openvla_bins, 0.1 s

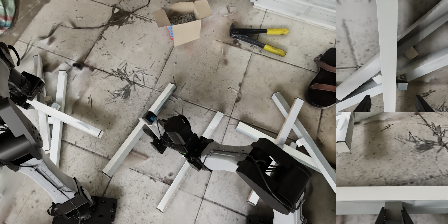R -67 58 917, -72 -22 66, 55 -76 35, 17. L -435 -40 899, 3 35 94, 42 -85 31, 53. Camera 921, 0 -38 -92

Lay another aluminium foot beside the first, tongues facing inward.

128 128 128 128 128 128 0 128 128 128 128 128 128 144
